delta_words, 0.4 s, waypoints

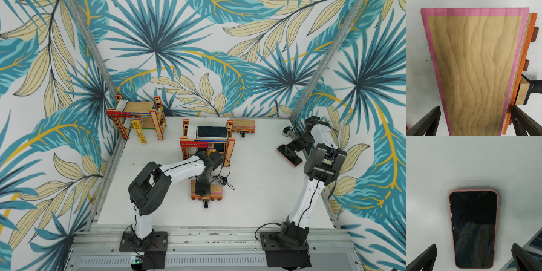R 531 840 570, -11 98 14, 83 1 55, 93. L 13 848 347, 1 100 1, -2 1 -100, 85. Camera 896, 1 78 62, 100 -2 0

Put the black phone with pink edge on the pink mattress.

R right 1 down 19 away 9 tipaway 1 cw 1 tipright 1 open 1 L up 1 tipaway 0 open 1
